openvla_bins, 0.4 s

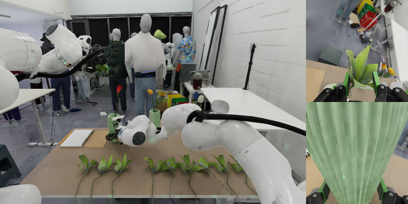R -255 209 1113, -55 9 83, 81 -20 56, 83. L -294 -192 995, 35 30 89, 81 -58 -12, 43. Camera 606, -1 -94 -33

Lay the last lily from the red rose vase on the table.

134 128 120 128 128 128 255 145 139 99 112 126 144 10
